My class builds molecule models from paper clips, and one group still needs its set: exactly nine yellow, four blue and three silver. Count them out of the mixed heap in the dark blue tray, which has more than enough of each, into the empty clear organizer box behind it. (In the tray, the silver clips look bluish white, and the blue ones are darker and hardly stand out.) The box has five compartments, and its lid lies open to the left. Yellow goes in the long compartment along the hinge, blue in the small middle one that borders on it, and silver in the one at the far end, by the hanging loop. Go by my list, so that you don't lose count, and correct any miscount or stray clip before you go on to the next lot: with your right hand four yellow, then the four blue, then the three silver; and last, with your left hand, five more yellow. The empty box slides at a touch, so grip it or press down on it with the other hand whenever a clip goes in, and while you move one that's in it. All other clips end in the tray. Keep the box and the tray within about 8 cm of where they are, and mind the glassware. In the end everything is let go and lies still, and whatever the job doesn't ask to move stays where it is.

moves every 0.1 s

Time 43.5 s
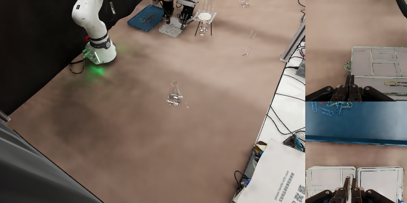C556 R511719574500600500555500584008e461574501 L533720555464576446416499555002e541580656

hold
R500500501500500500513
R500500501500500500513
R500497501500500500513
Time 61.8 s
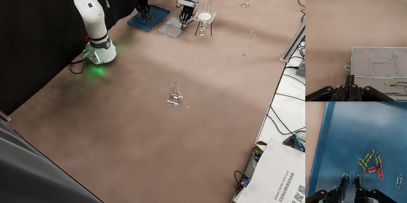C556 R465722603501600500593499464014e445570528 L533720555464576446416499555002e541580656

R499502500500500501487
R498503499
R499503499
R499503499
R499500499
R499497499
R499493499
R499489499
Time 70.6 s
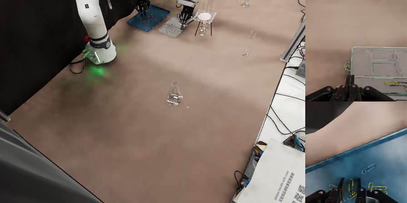C556 R464721608500600500585500553024e452573524 L533720555464576446416499555002e541580656

hold
hold
hold
hold
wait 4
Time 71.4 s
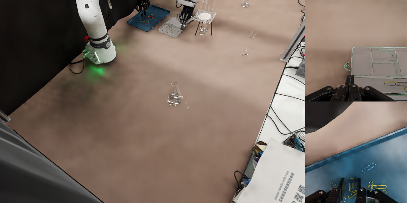C556 R464721607501600500585499553024e451573524 L533720555464576446416499555002e541580656

hold
R500504501
R500507501
R500508501
R500509501
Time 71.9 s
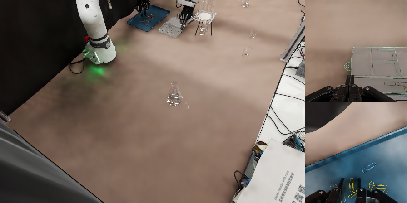C556 R464721607501600500585500553024e451573525 L533720555464576446416499555002e541580656

R500509502
R500509503
R499509503
R499508504
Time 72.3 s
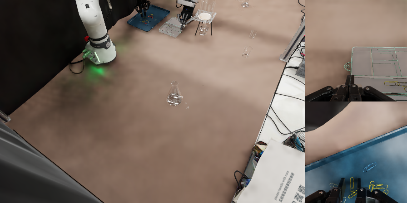C556 R464721607501600499585500553024e451573525 L533720555464576446416499555002e541580656

R499508504
R500508504
R500508504
R500507505
R500506505
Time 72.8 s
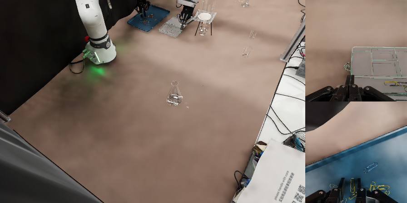C556 R463722606500600499585500553024e451573525 L533720555464576446416499555002e541580656

R500505505
R502503504
R502501504
R502499503
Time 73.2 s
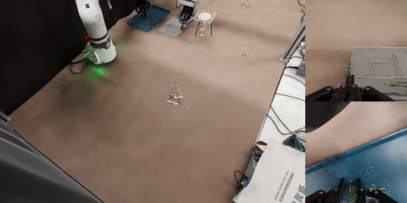C556 R463724607500600500585500553024e453574526 L533720555464576446416499555002e541580656

R501500501
R501499500
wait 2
R500501499
R500502499
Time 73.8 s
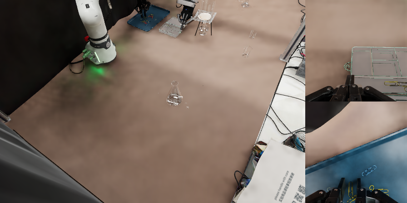C556 R464724608500600500585500553024e453575526 L533720555464576446416499555002e541580656

R500502499500499500483
R500502499500499500483
R500502499500499500483
R499502498
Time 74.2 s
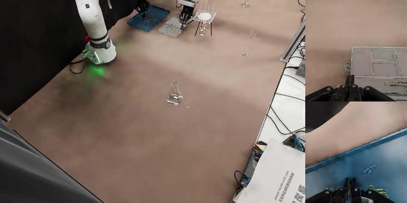C556 R464724608501600501585499553008e453575526 L533720555464576446416499555002e541580656

R499502498
R499502498
R499499498
R499496498
R499490498
R499484498
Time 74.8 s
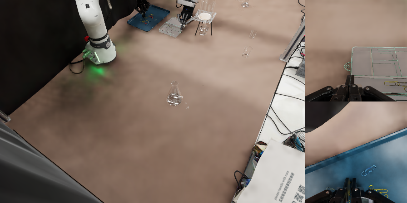C556 R464724608501600501585499553008e453575526 L533720555464576446416499555002e541580656

R502479496500498501500
R505474493499497501500
R525468477499492500500
R543463462498488500500
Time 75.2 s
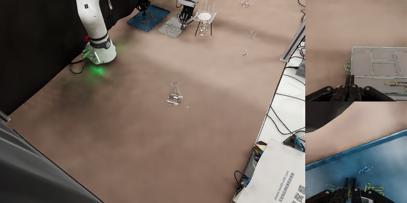C556 R467720608499600502582500557008e453573522 L533720555464576446416499555002e541580656

R559465448498485499500
R565469439498483499500
R564477435498482499500
R561483436498482500500
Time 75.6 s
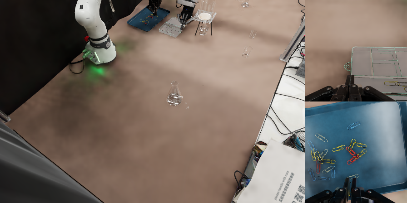C556 R489714593501600502571498570008e455571510 L533720555464576446416499555002e541580656

R558489439498482501500
R556493443499483501500
R548499455499486501500
R540505465499488501500
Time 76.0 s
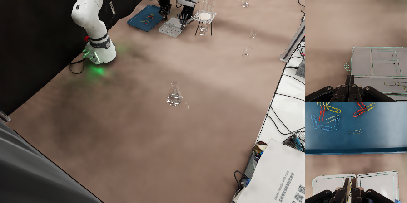C556 R508714576502600501560498580008e458571502 L533720555464576446416499555002e541580656

R524509481499492502500
R512509492500494502500
R504508499500496502500
R502506501500496501500
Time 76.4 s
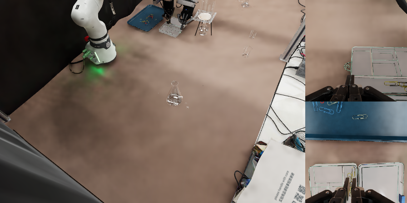C556 R512717573500600501557499582008e461574500 L533720555464576446416499555002e541580656

R502503500500497501500
R503502500
R504500501
R504498501
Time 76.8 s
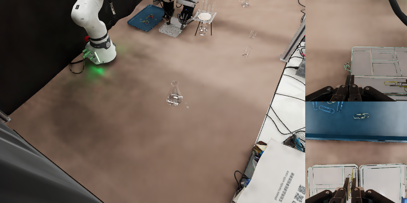C556 R512719573499600501556500583008e462575499 L533720555464576446416499555002e541580656

R503497501
R503497501
R503497501
R503497501
R503497500
R501498500
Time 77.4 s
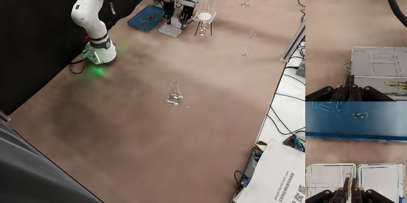C556 R513719573500600501555499584008e462575499 L533720555464576446416499555002e541580656

hold
hold
hold
hold
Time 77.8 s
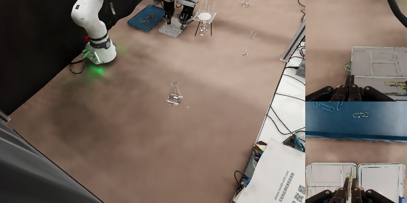C556 R513719573500600501554499584008e462575499 L533720555464576446416499555002e541580656

hold
hold
hold
R499499501500500500517
R499498501500500500517
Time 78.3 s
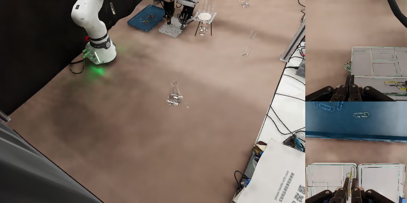C556 R513719573500600501554500584013e462575499 L533720555464576446416499555002e541580656

R499499500500500500517
R500499500500500500505
hold
hold
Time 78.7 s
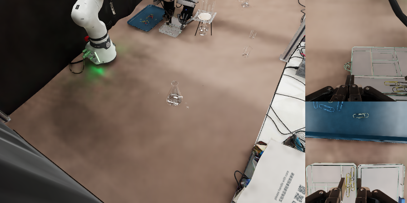C556 R513719573500600501554500584024e462575500 L533720555464576446416499555002e541580656

hold
R500496499
R500492499
R496488503500505500500
R492485506500509500500
R475482521499524499500
